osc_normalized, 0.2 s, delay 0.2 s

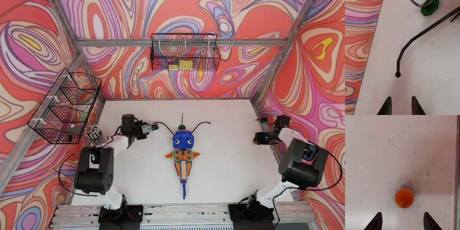R 360 -451 59, 40 2 -92, 1 -100 -2, 50. L 427 200 109, 67 -47 -58, -73 -25 -64, 25. Camera -116 69 891, 63 -1 -78, -1 -100 0

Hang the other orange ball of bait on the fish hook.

[0.003, -0.002, -0.001, 0.000, 0.000, 0.000, -0.09, 0.000, 0.000, 0.000, 0.000, 0.000, 0.000, 0.44]
